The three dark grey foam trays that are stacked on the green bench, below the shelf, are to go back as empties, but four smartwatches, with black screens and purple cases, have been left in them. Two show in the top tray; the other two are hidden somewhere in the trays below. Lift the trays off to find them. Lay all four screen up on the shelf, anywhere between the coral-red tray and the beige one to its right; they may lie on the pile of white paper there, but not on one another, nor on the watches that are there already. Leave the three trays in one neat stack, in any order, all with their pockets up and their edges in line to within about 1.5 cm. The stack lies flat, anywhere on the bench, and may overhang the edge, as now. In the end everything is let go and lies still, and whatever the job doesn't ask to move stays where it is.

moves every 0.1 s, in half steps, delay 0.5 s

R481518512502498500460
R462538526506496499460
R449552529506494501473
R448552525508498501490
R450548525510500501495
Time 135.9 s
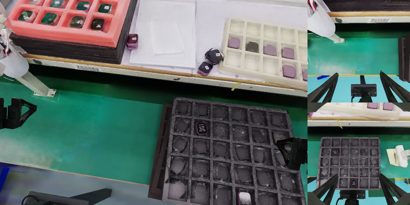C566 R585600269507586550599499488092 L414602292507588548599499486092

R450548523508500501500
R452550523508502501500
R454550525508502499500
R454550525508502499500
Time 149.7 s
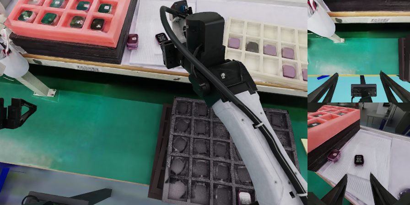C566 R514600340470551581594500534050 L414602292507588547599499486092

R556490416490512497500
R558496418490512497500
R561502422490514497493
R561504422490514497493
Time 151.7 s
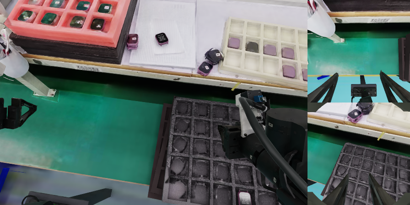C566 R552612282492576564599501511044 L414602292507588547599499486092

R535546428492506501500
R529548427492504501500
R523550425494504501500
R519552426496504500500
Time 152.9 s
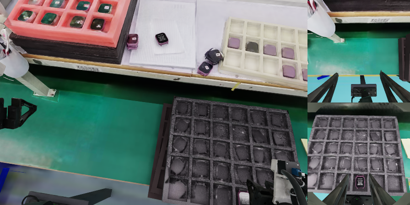C566 R573630247507581558599499489043 L414602292507588547599499486092

R492540479
R492534483
R493528487
R493526491
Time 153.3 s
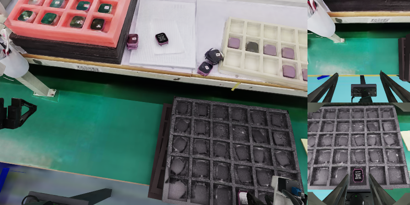C566 R574636240510580559599499485043 L414602292507588547599499486092

R491530493
R489532495
R492530497
R494522499
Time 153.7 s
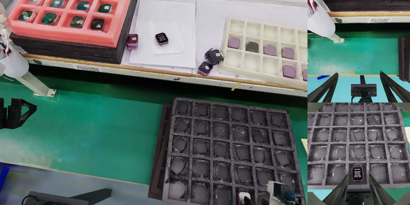C566 R574640237510581558599499485043 L414602292507588547599499486092

R496514500
R496510502
R494510503
R494510503
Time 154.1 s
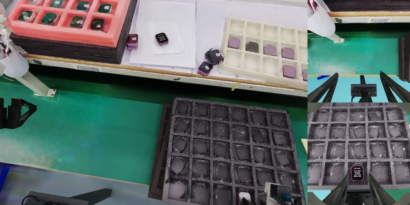C566 R574644236509582557599499485043 L414602292507588547599499486092

R494510501
R496508500
R496504500
hold
hold
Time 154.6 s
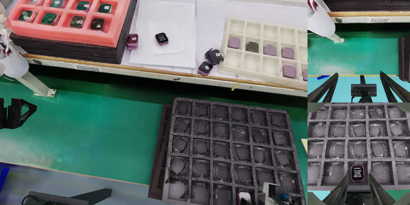C566 R574645236509582557599499486043 L414602292507588547599499486092

hold
hold
R500506504
R501510506
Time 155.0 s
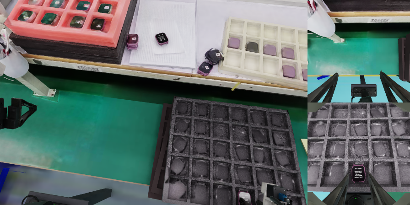C566 R573646236508581557599500487043 L414602292507588547599499486092

R501512506
R502512502
R504514500
R504510498498506500500
R504504498498506500500
R504502498498506500500
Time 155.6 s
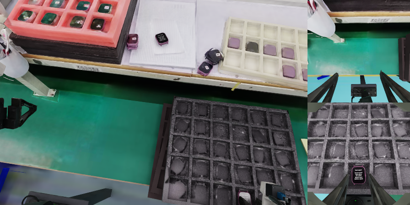C566 R573647237507581558599500488043 L414602292507588547599499486092

R506502497498506498500
R506502497498506498500
R508500497498506498500
R508500499500506498500
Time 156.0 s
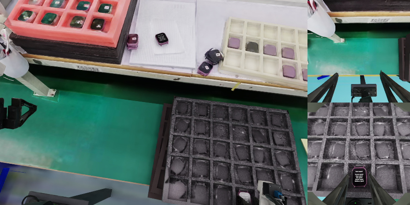C566 R573649237506581558599500489043 L414602292507588547599499486092

R506500499
hold
hold
hold
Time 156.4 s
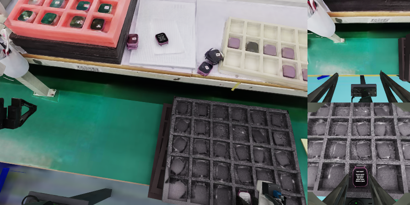C566 R572649237506581558599501489043 L414602292507588547599499486092

hold
hold
R500506500
R500512498
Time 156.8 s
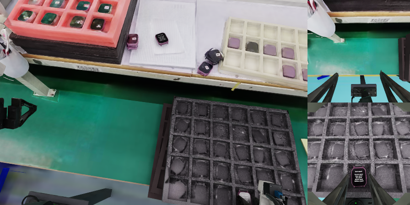C566 R573649237508581558599500487043 L414602292507588547599499486092

R500510498
R500510500
R500512502
R500514500
R500508500
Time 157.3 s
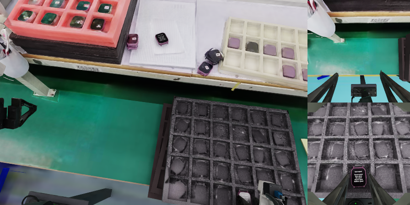C566 R573650237508581558599500486043 L414602292507588547599499486092

hold
hold
hold
R500500500500498500460
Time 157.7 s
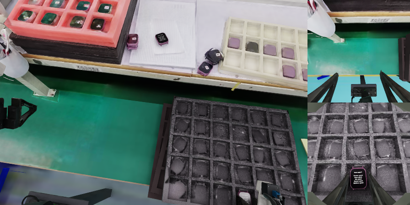C566 R573652237508581558599500486043 L414602292507588547599499486092

R498500500500498500460
R498500500500498500462
R496500500500498502462
R496500500500498502462
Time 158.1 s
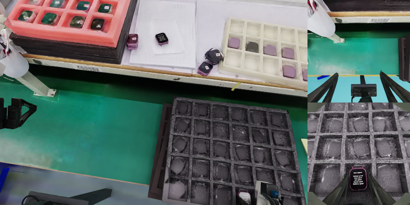C566 R574652237509581557599500486043 L414602292507588547599499486092

R501464508512498497490
R504426516523498492490
R500392546523498492490
R497372573518498494490
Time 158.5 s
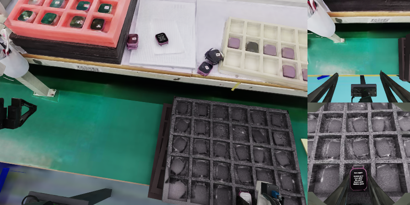C566 R574652237509581557599499485039 L414602292507588547599499486092

R486390584508500499490
R486412582502506502490
R479428574504508502490
R477436571508508501490
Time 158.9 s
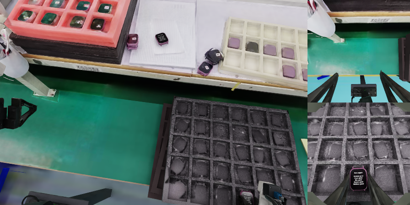C566 R574648239510578562599498487039 L414602292507588547599499486092

R472442567508504501490
R470444565508504501490
R466442568508502501490
R464444568510500501490
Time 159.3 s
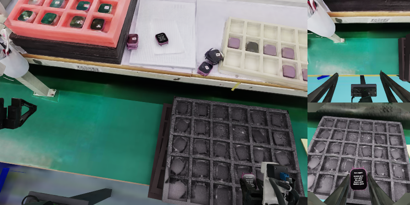C566 R568631253503575566600498497039 L414602292507588547599499486092

R465442570510498501490
R463442570510498501490
R461442570510496501490
R458444568510496501490
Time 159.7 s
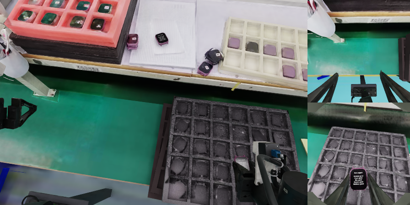C566 R562626262500575567600499501039 L414602292507588547599499486092

R459440570510496501490
R457440571510494501490
R457442571510494503490
R455444571510492503490
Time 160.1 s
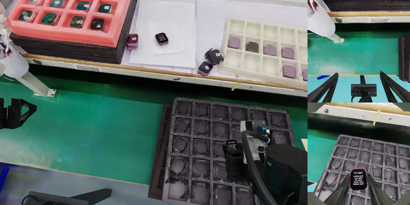C566 R555621273496574567600499507039 L414602292507588547599499486092

R453444571510492503490
R449444569508490503490
R447446572508488501490
R449450571508488501490
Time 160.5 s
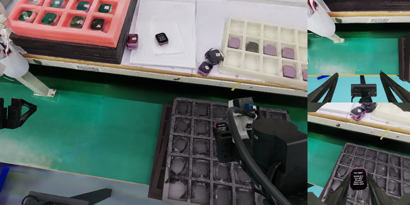C566 R547614285491573568599499513039 L414602292507588547599499486092

R451458569508488501490
R453464571508490501490
R457466575510490503490
R459468578510492503490
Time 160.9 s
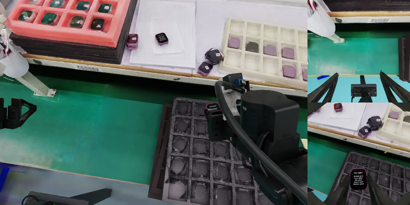C566 R540607297488570571598500517039 L414602292507588547599499486092

R464472582512496503490
R468474586515498505490
R474478587515500505490
R481480588515502505490
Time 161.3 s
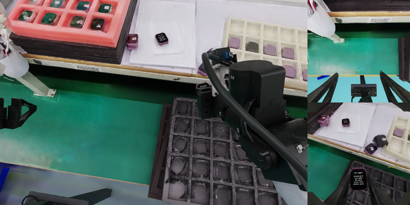C566 R535603307484568572598499522039 L414602292507588547599499486092

R483482590517502504490
R485486590517504504490
R489488592516506502490
R495488593514506503490
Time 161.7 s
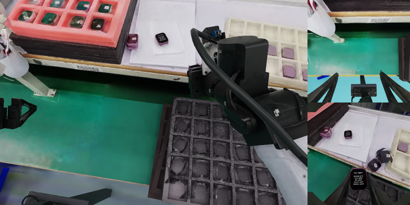C566 R530600321482563575597500523039 L414602292507588547599499486092

R497494589512508503490
R500500580510508503490
R502502562508506501490
R504512544502506500490
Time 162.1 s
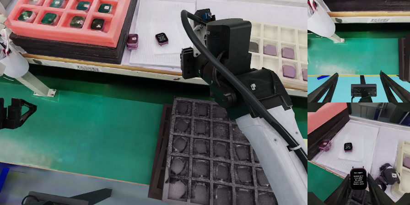C566 R525599336481556581597500523039 L414602292507588547599499486092

R507518531498506498490
R507522525494506499490
R506524523494506499490
R506522522496506498490
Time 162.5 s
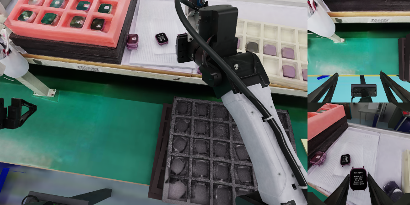C566 R523600348481552583597500522039 L414602292507588547599499486092

R508520519496506500490
R508516517
R508516517
R508518517
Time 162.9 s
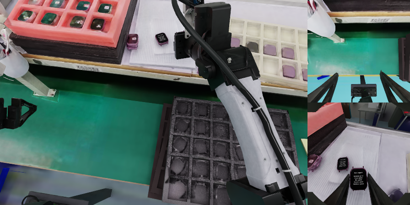C566 R523603352481554582598500522039 L414602292507588547599499486092

R508514515
R508514515
R507514513
R507514513
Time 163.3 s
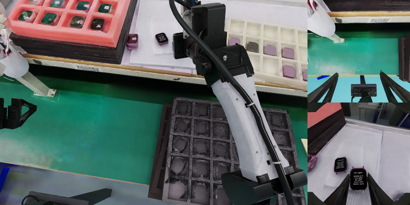C566 R522606354482556581598500522039 L414602292507588547599499486092

R507510513
R507510511
R507508509
R505498506
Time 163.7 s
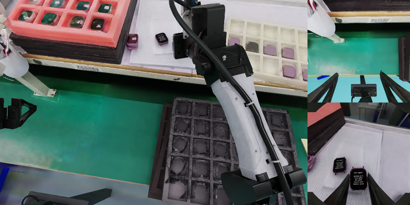C566 R522607354482556581598500522039 L414602292507588547599499486092

R504496504
R504498504
R504498500
hold
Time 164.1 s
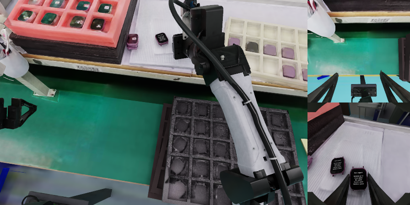C566 R523608355482556581598500521039 L414602292507588547599499486092

hold
hold
hold
R500498498500500500514
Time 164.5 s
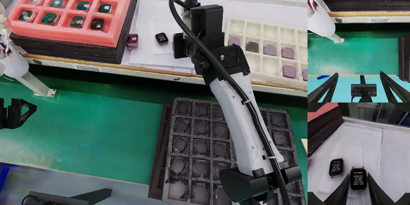C566 R523608356483556581598501520039 L414602292507588547599499486092

R500498498500500500512
R500498498500500500510
hold
hold
hold
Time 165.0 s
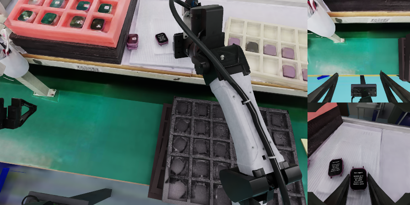C566 R523608356484556581598501519039 L414602292507588547599499486092

R498474502510500501500 L528508497500500500460
R499452506520500502500 L556518493502500500460
R504446476514498501500 L571524489502498500461
R510438437 L567524485502492500479
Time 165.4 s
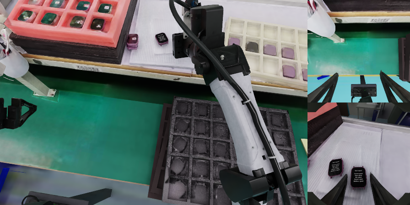C566 R523608356484556581598501519050 L414602292507588547599499486092

R508428437506498499500 L541516490502488500491
R507430429504496500500 L541518492502486502500
R504458419498494498500 L552522493504488502500
R503486409490492497500 L565524490504490502500
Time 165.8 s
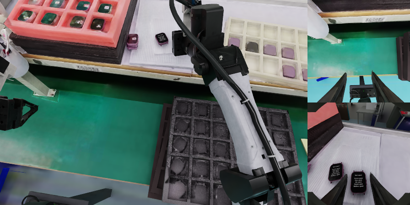C566 R523607358483551584598501519050 L421604292510588547598499482048

R503492405487492495500 L565526488504488502500
R501490403490490497500 L563524490504486502500
R498488402490490497500 L562526492504484502500
R496490400490488497500 L564528496504484502500
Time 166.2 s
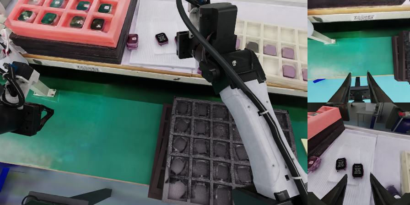C566 R526600349484551584598501519050 L432607290510587548598499481033

R492492400490486497500 L566534498502484502500
R498496402488486497500 L566536498502486502500
R503500403488488499500 L566534500504486502500
R511504408488488499500 L568534497504486504500
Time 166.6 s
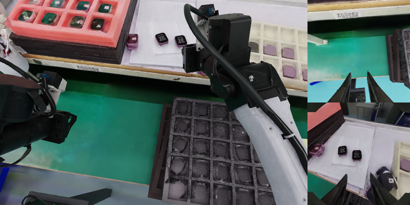C566 R529600336485558580598500519050 L446611287511587549598499479033

R517508410488488499500 L568534497504486504500
R526512415490488499500 L570530499506488501500
R534516420490488499500 L570524501508488501500
R547520429490490499500 L572518501508490499500
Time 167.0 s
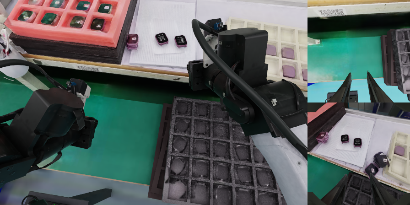C566 R532600320485564575598499520050 L461615286512586550598498481033

R550524435490490499500 L577512505510490497500
R550526437490490499500 L581508504512490497500
R550528439492490499500 L581510504512490497500
R550526441492490499500 L583512504512490497500
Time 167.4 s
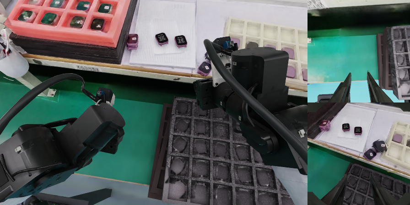C566 R536601309484568572598500522050 L472622284509587549598500482033

R550528441492488499500 L583512504510492495500
R547528443492488499500 L583510502510492495500
R545530441492486499500 L583510502512492495500
R545528441492486501500 L584512500512492497500
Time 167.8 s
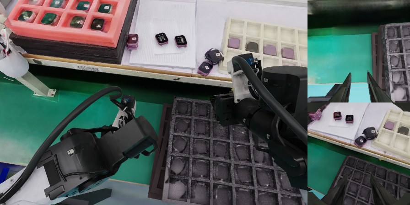C566 R547604300486572568598500520050 L485627282508586550598501482033

R545528443492486501500 L584516500510494497500
R543528446492486501500 L582516500510494497500
R541530446492486501500 L578518498510494499500
R541530446494486501500 L578518496510494501500
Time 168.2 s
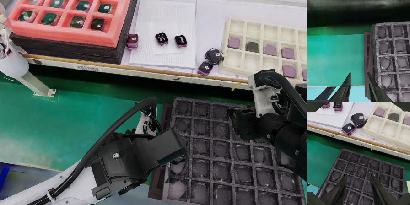C566 R561608291489575565598499518050 L501631281508586551599501483033

R541528446494484501500 L578520496508494501500
R516518462498482502500 L552512501508494499500
R511516467498482502500 L546512501508494499500
R511518467498484502500 L544508502508494499500
